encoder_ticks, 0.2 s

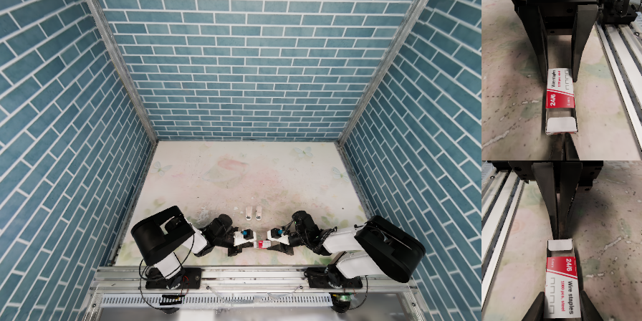R joints 37 81 8 26 -42 -35, 123 -68 20, -1 84 -54, 100 0 -1, 31. L joints -50 94 13 42 34 23, 120 13 18, -2 -85 -52, -100 1 1, 3. Camera -133 65 884, 63 -1 -77, -1 -100 1
2473,2968,2136,2343,1570,1646,31,1477,3117,2193,2531,2433,2311,3

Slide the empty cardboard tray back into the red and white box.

2473,2987,2119,2371,1569,1645,30,1470,3123,2182,2558,2421,2301,3
